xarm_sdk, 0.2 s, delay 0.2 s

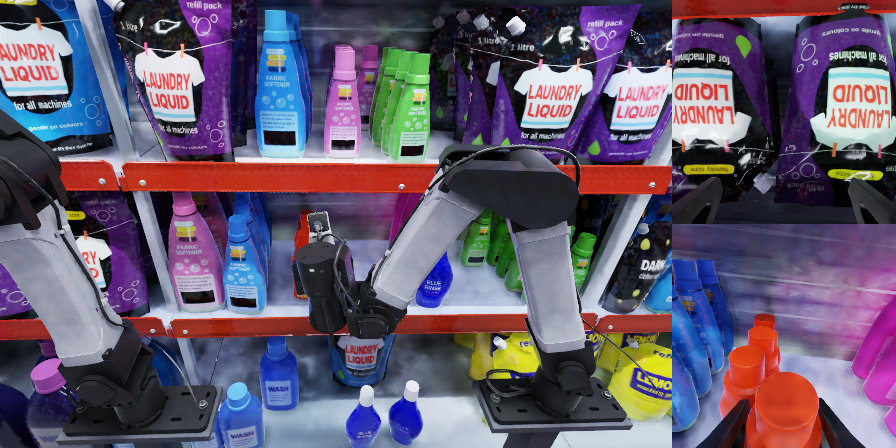R 233 44 144, 100 6 -6, 6 -99 10, 48. L 110 588 225, 83 -1 -56, 2 100 0, 92. Camera -326 40 519, 87 -3 -49, -3 -100 1
right.set_servo_cartesian([232.7, 44.3, 143.8, 121.3, -83.3, 62.1])
right.set_gripper_position(442)
left.set_servo_cartesian([110.3, 587.7, 225.1, 179.6, 56.0, 178.6])
left.set_gripper_position(850)

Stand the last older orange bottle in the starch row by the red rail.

right.set_servo_cartesian([230.7, 44.5, 142.6, 123.6, -84.5, 58.2])
right.set_gripper_position(34)
left.set_servo_cartesian([110.4, 587.5, 225.4, 179.6, 56.0, 178.6])
